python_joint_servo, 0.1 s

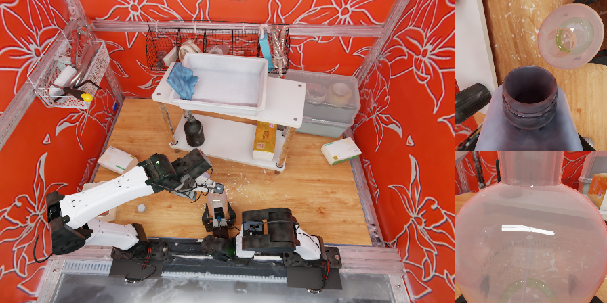R joints 91 123 38 62 81 24, 159 35 52, 98 17 -7, 17 -99 0, 74. L joints -58 71 68 -66 -18 50, 190 108 191, 44 -13 -89, -87 20 -46, 64. Camera -173 -21 932, 55 3 -84, 5 -100 0
right.servo_j([1.584, 2.155, 0.663, 1.074, 1.405, 0.413])
right.gripper.move(0.074)
left.servo_j([-1.010, 1.245, 1.190, -1.144, -0.314, 0.868])
left.gripper.move(0.064)

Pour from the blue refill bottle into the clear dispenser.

right.gripper.move(0.033)
left.servo_j([-1.094, 1.332, 1.250, -1.263, -0.487, 0.780])
left.gripper.move(0.024)
